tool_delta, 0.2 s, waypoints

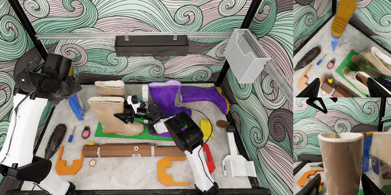R -156 682 493, -98 -21 6, 5 4 100, 68. L -336 507 460, -25 77 59, 80 -18 57, 78. Camera 888, -1 77 64, 100 1 0

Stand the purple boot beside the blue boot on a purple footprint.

R534499500501501498501 L500500500499501499501
